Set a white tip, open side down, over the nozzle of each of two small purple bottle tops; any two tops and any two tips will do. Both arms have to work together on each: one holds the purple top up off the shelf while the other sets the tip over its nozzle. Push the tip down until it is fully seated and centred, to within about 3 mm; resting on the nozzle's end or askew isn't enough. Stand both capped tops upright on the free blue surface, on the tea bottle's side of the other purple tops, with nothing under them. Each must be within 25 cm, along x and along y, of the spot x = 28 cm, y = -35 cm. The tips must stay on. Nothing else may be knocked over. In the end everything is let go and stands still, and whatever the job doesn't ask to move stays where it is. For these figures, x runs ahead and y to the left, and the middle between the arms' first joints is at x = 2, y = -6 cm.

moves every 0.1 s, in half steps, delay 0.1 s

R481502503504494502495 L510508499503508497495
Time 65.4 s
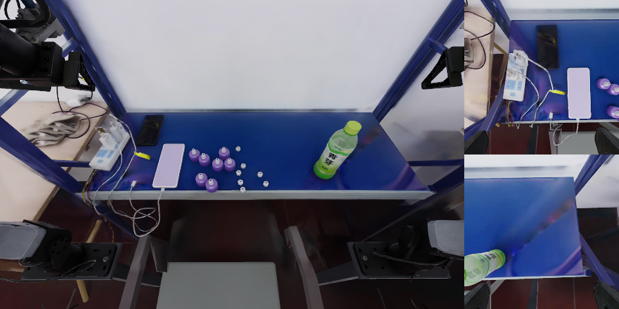C552 R615562345503587549600499496092 L415564346499587549600501501092

R462506505507488505495 L519516497507516493495
R437506509511484506489 L530522491510526491489
R418500508515480508489 L539520483515534489489
R422494504517484509489 L539514483515532489489
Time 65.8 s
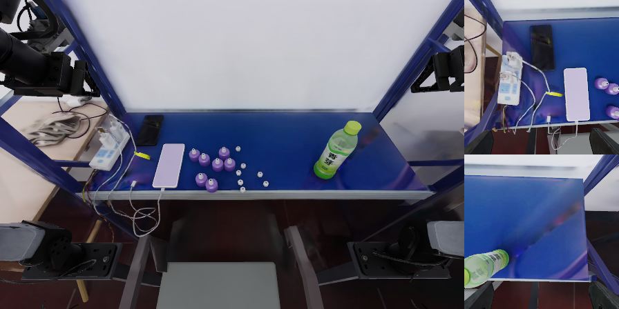C552 R607565347498586551600500505079 L418569346505585552600497494078

R423498503515488511489 L543518482513532491489
R421502505515488511489 L549522485513534491489
R415506505514488509489 L552526482512534489490
R441502500510494507489 L540516485509528492494
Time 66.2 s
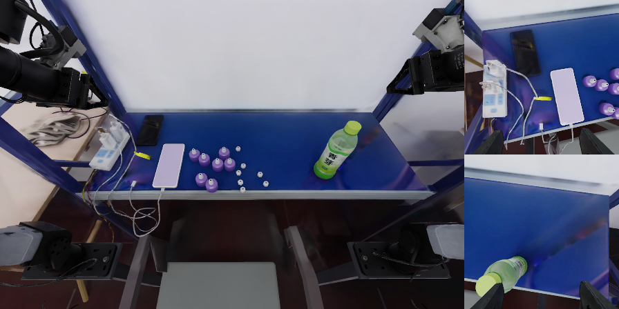C552 R592567349487582556598503517063 L424574345517581555598493480062

R445502502511496506489 L542516483509528492500
R439502507514494506489 L546516485513528491500
R425506507514490506489 L550524481513532491500
R448504502510496505489 L539516483510526493500
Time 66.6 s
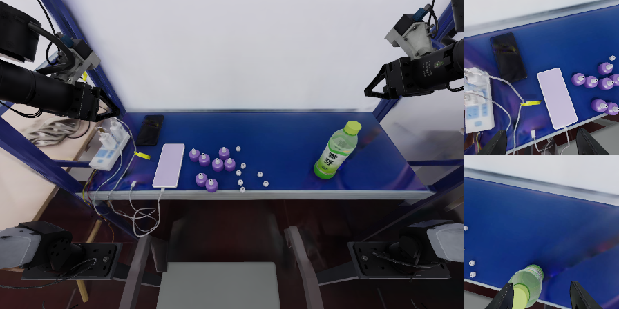C552 R580569351480578559597505525046 L430579344527578556594490468060

R449506504510496505489 L539516483510526493500
R440506509511494506490 L544518486513528491500
R426512508512490508495 L549522482513532491500
R449510506510494505500 L539516483509526492500
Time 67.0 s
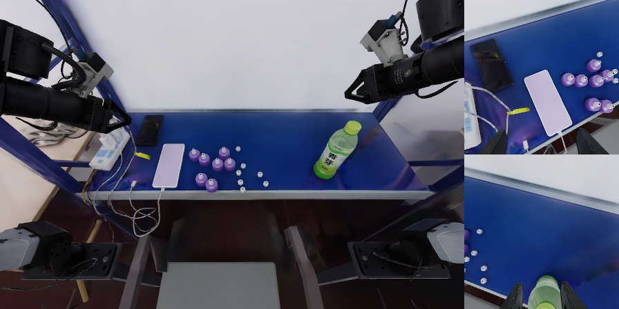C552 R569571352473574562594507533033 L435584343537574557590488458060

R449518506507494505500 L542516483509528492500
R441522513508494503500 L546516485513530491500
R426530514508490503500 L550522481515532489500
R449528509504494502500 L539516480512526492500
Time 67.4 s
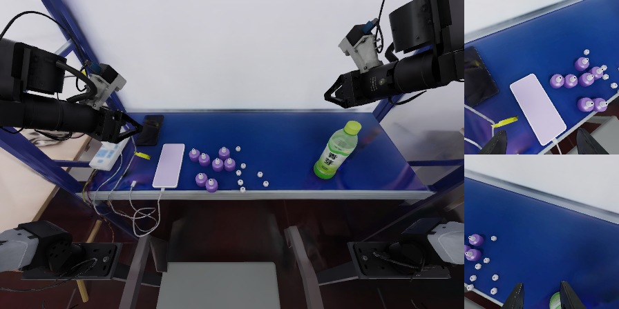C552 R558575354467569564591508540033 L441589342546569555584486447060

R451528509506494503500 L539516480512526492500
R441526513510492505500 L545516483513528491500
R427536513510488505500 L550522481513532491500
R447536508504492502500 L539516480509528492500
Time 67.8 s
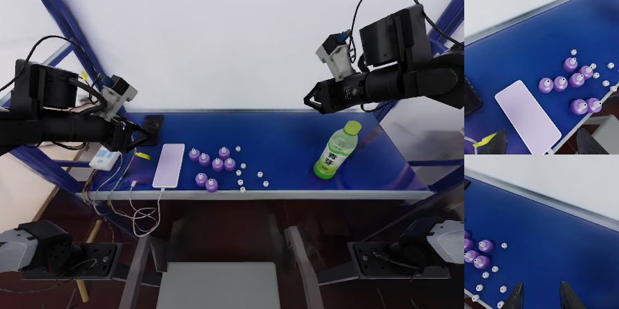C552 R549578356461565565589508545033 L446593341554565554578486439060

R453538508504492502500 L539518480509528492500
R446536512508490503500 L546520482512530492500
R433546513508488503500 L552530479512534492500
R452544507504490499500 L540526479507528493500
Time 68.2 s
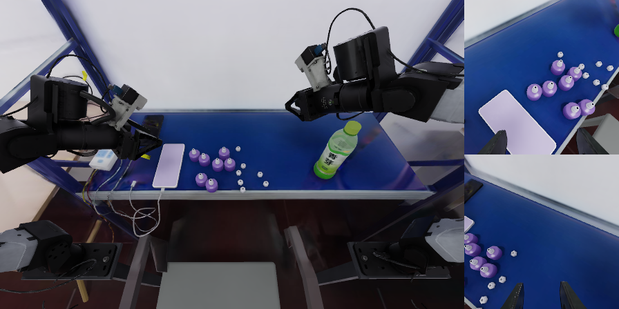C552 R539584358455561565585509551033 L452597340563559550569486429060

R454546507506490500500 L538526479507528493500
R450546511510488502500 L545524481512528492500
R439558510510484502500 L550532478512532492500
R456556502506486497500 L539528478506526495500
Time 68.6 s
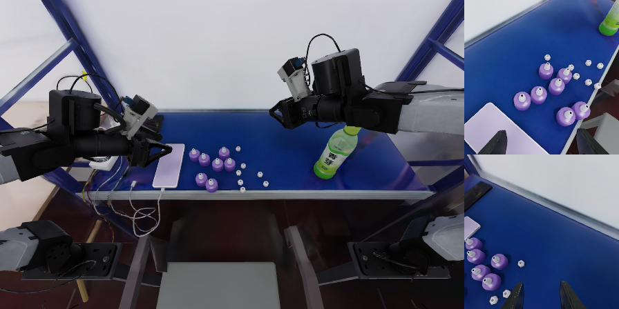C552 R529593361449556565582508557033 L459603339572553545559488420060

R457556501506484497500 L536526477506528495500
R450552505510482502500 L542524480512530492500
R442564505510480502500 L548532478513534491500
R456562497503482497500 L536530475507528493500
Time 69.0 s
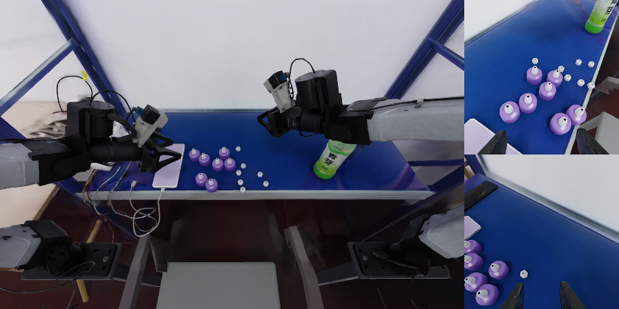C552 R523600363444551565578506562033 L464607338578549540550489414060

R455560495503482497500 L535532473506528495500
R448554502508480503500 L539530478510530493500
R439566502511478503500 L543538476512532492500
R456564494504482499500 L532532476507528493500
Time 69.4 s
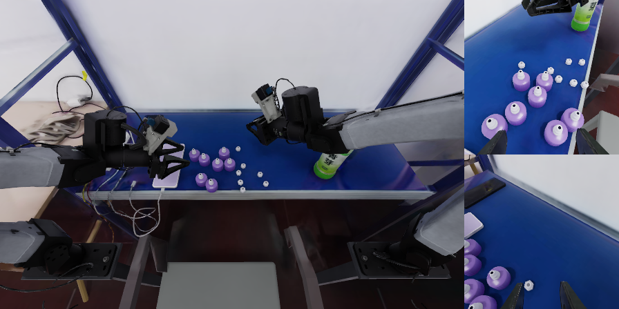C552 R515610365438546563573505568033 L470614337585543532538492408060

R465562491504482499500 L525530474507528493500
R466546496507482502500 L522526480510528493500
R469548496507482502500 L521528481510528493500
R473548492504482499500 L518524481509524495500
